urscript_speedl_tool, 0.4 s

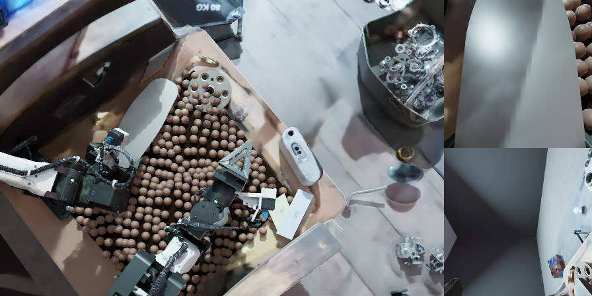R 50 957 198, 51 0 86, -1 100 0, 90. L -248 1088 221, 35 69 63, 88 -2 -47, 85. Camera 1123, 0 98 21, 100 0 0

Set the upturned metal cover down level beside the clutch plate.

speedl(in_tool([0.000, 0.000, 0.000, 0.00, 0.00, 0.00]), a=5) # right
rq_move(10) # right
speedl(in_tool([-0.024, 0.001, 0.019, 0.00, 0.01, 0.00]), a=5) # left
rq_move(119) # left
